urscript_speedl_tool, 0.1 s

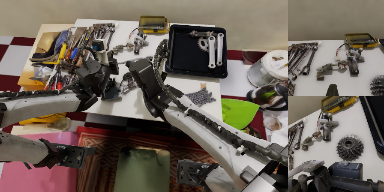R -10 469 279, -8 56 82, 89 42 -20, 77. L -166 463 355, 16 21 96, 99 -1 -16, 0. Camera 618, -6 94 32, 100 6 0

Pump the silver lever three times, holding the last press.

speedl(in_tool([0.000, 0.000, 0.000, 0.00, 0.00, 0.00]), a=5) # right
rq_move(154) # right
speedl(in_tool([-0.036, 0.002, 0.012, 0.00, 0.03, -0.02]), a=5) # left
rq_move(254) # left
